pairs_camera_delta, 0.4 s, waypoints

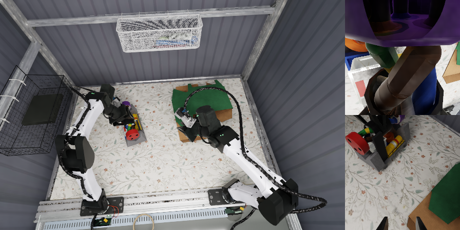R 39 51 824, -64 -6 77, 56 -72 41, 30. L -233 29 953, 45 39 80, 84 -49 -22, 58. Camera 962, -1 -51 -86

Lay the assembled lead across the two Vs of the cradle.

R: position x=+0 y=+0 z=+0 rotation rx=+0.0 ry=-0.3 rz=-0.2 grip=+1 | L: position x=+1 y=+4 z=+10 rotation rx=+0.1 ry=-0.4 rz=+0.5 grip=-41
